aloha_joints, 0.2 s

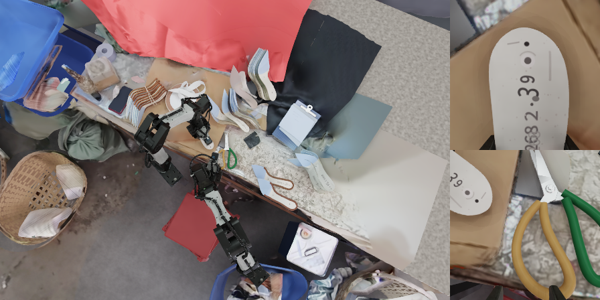R joints 77 117 73 -12 30 35, 192 138 48, 59 36 -72, 53 -85 2, 34. L joints 9 95 53 -53 18 108, 249 298 34, -3 -31 -95, -99 14 -1, 45. Camera 75 -70 1344, 15 17 -97, 74 -67 0
[0.159, 1.656, 0.922, -0.925, 0.307, 1.884, 0.48, 1.335, 2.044, 1.272, -0.210, 0.520, 0.613, 0.36]

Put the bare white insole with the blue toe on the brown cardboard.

[0.156, 1.693, 0.895, -0.879, 0.312, 1.893, 0.00, 1.335, 2.044, 1.272, -0.210, 0.520, 0.613, 0.34]
